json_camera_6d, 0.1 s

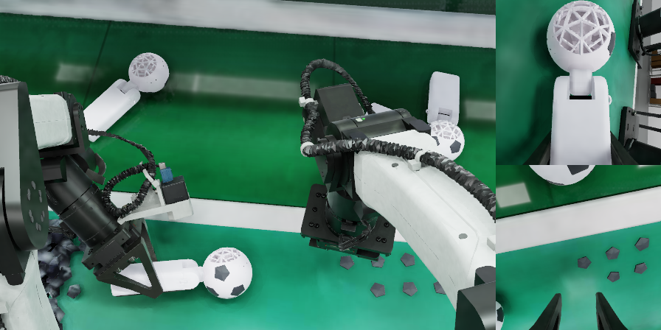R 123 100 690, 8 47 88, 96 20 -20, 33. L -121 146 694, 61 74 28, 16 23 -96, 44. Camera 709, 0 -52 -85
{"right": {"position": [0.123, 0.100, 0.690], "rotation": [0.265, -0.859, 0.437, 0.961, 0.195, -0.198], "gripper": 0.033}, "left": {"position": [-0.121, 0.146, 0.694], "rotation": [0.779, -0.626, -0.022, 0.157, 0.230, -0.961], "gripper": 0.044}}

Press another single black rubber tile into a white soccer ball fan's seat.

{"right": {"position": [0.133, 0.116, 0.721], "rotation": [0.214, -0.824, 0.525, 0.977, 0.178, -0.120], "gripper": 0.034}, "left": {"position": [-0.121, 0.146, 0.694], "rotation": [0.780, -0.626, -0.023, 0.157, 0.231, -0.960], "gripper": 0.000}}
